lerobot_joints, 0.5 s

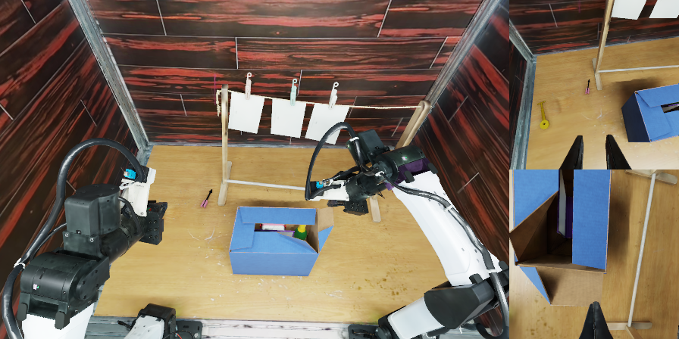R joints 25 90 103 -85 -15 -68, 278 -142 280, 16 36 -92, 98 2 18, 0. L joints -8 49 88 -75 2 0, 194 271 390, 80 -15 -58, -18 -98 1, 23. Camera -101 53 893, 63 2 -78, 3 -100 0
{"right_j1.pos": 25.0, "right_j2.pos": 90.2, "right_j3.pos": 103.5, "right_j4.pos": -85.2, "right_j5.pos": -15.2, "right_j6.pos": -68.5, "right_grip.pos": 0, "left_j1.pos": -8.3, "left_j2.pos": 48.6, "left_j3.pos": 88.3, "left_j4.pos": -74.7, "left_j5.pos": 1.7, "left_j6.pos": 0.4, "left_grip.pos": 25}

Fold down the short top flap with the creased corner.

{"right_j1.pos": 18.7, "right_j2.pos": 87.0, "right_j3.pos": 91.0, "right_j4.pos": -81.3, "right_j5.pos": -16.4, "right_j6.pos": -86.5, "right_grip.pos": 0, "left_j1.pos": -8.3, "left_j2.pos": 48.6, "left_j3.pos": 88.3, "left_j4.pos": -74.7, "left_j5.pos": 1.7, "left_j6.pos": 0.4, "left_grip.pos": 27}
